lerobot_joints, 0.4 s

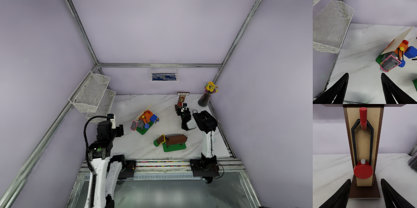R joints 16 125 46 70 17 2, 503 -209 77, 99 -2 -15, -2 -100 1, 63. L joints 5 33 51 -57 -1 -1, 202 325 249, 77 8 -64, 10 -99 0, 71. Camera -125 63 892, 63 -2 -77, -1 -100 1
{"right_j1.pos": 16.4, "right_j2.pos": 124.8, "right_j3.pos": 46.1, "right_j4.pos": 70.4, "right_j5.pos": 16.7, "right_j6.pos": 2.3, "right_grip.pos": 66, "left_j1.pos": 5.3, "left_j2.pos": 33.3, "left_j3.pos": 50.8, "left_j4.pos": -56.6, "left_j5.pos": -1.0, "left_j6.pos": -0.7, "left_grip.pos": 75}

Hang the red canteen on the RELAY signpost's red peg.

{"right_j1.pos": 17.8, "right_j2.pos": 102.6, "right_j3.pos": 41.8, "right_j4.pos": 49.0, "right_j5.pos": 15.0, "right_j6.pos": 1.6, "right_grip.pos": 67, "left_j1.pos": 5.3, "left_j2.pos": 33.3, "left_j3.pos": 50.8, "left_j4.pos": -56.6, "left_j5.pos": -1.0, "left_j6.pos": -0.7, "left_grip.pos": 75}
